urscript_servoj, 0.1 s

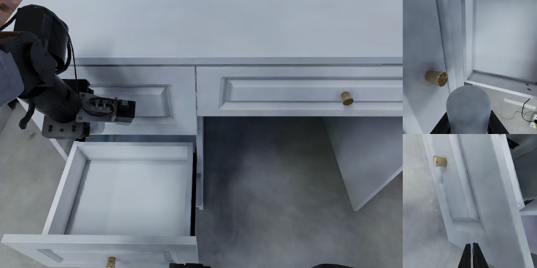R joints 74 106 25 33 30 -22, 169 70 -275, 64 41 -65, 77 -26 59, 4. L joints 2 98 81 -51 1 91, 398 247 -108, 37 2 -93, -93 -1 -37, 40. Camera 48 14 321, 60 1 -80, 1 -100 0
servoj([1.2920, 1.8464, 0.4410, 0.5721, 0.5304, -0.3792]) # right
rq_move(243) # right
servoj([0.0303, 1.7029, 1.4208, -0.8965, 0.0117, 1.5899]) # left
rq_move(144) # left

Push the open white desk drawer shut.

rq_move(246) # right
servoj([-0.0120, 1.6727, 1.7167, -1.2174, -0.0064, 1.5501]) # left
rq_move(254) # left
